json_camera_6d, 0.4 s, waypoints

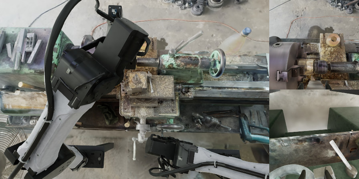R 116 237 715, -14 14 98, -99 -7 -13, 21. L -45 -124 477, 3 -50 87, 100 3 -1, 24. Camera 1722, -2 -28 -96
{"right": {"position": [0.116, 0.237, 0.715], "rotation": [-0.055, 0.988, -0.145, -0.989, -0.074, -0.130], "gripper": 0.021}, "left": {"position": [-0.045, -0.124, 0.477], "rotation": [0.020, -0.868, -0.496, 0.999, 0.030, -0.012], "gripper": 0.024}}

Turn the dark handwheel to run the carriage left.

{"right": {"position": [0.102, 0.233, 0.723], "rotation": [-0.069, 0.991, -0.115, -0.980, -0.089, -0.178], "gripper": 0.020}, "left": {"position": [-0.045, -0.124, 0.478], "rotation": [0.015, -0.868, -0.497, 1.000, 0.025, -0.015], "gripper": 0.000}}
